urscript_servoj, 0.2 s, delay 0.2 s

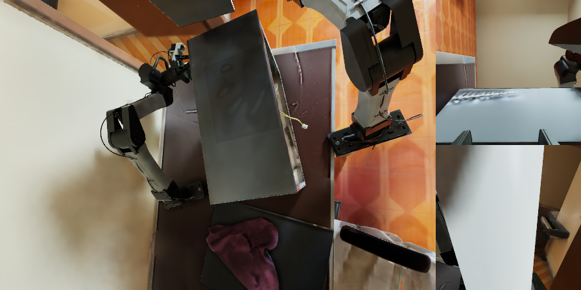R joints 10 102 83 40 -67 3, 428 -121 412, 22 97 14, 93 -25 28, 32. L joints -14 133 74 58 77 -89, 436 69 149, -2 -100 0, 0 0 100, 55. Camera -75 -175 842, 24 34 -91, -28 -87 -40
servoj([0.1694, 1.7870, 1.4546, 0.6932, -1.1625, 0.0475]) # right
rq_move(168) # right
servoj([-0.2465, 2.3134, 1.2994, 1.0056, 1.3383, -1.5600]) # left
rq_move(103) # left

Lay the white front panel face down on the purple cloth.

servoj([0.3459, 1.7641, 1.6721, 0.6112, -0.8918, 0.0826]) # right
rq_move(255) # right
rq_move(101) # left
